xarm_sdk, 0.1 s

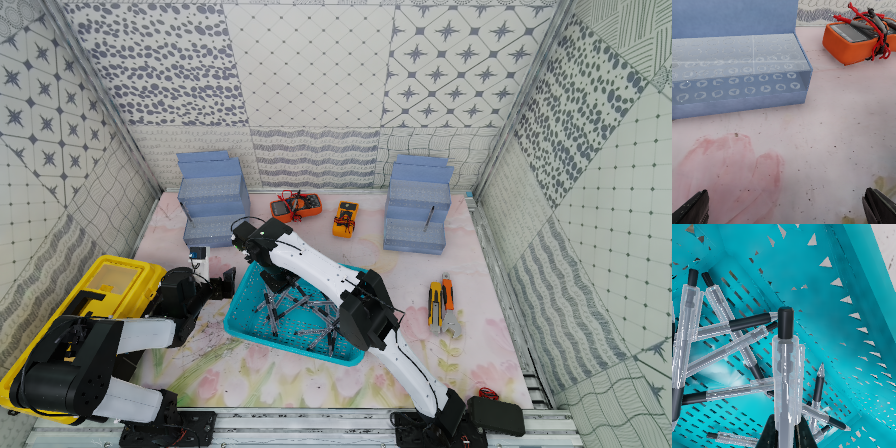R 326 46 106, 22 -15 -96, 60 -76 26, 9. L 371 264 77, 89 -11 -45, -9 -99 6, 93. Camera -115 -67 888, 63 0 -78, 0 -100 1
right.set_servo_cartesian([325.6, 45.6, 106.2, 165.1, -4.3, 39.5])
right.set_gripper_position(83)
left.set_servo_cartesian([370.9, 263.9, 76.9, 172.2, -63.1, 1.8])
left.set_gripper_position(850)

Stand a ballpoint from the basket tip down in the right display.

right.set_servo_cartesian([325.6, 45.7, 118.5, 165.3, -5.4, 39.5])
right.set_gripper_position(0)
left.set_servo_cartesian([370.9, 263.8, 77.0, 172.2, -63.1, 1.8])
